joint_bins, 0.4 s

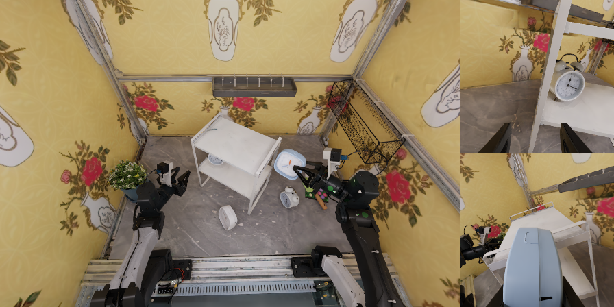R joints -7 42 43 3 -58 22, 247 -189 365, 62 78 3, 75 -58 -32, 39. L joints 3 49 23 21 30 -5, 315 240 242, 89 -45 -7, -44 -89 14, 50. Camera -130 61 894, 64 -2 -77, -2 -100 1

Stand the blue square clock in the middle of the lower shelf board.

117 149 103 167 112 122 0 128 128 128 128 128 128 139
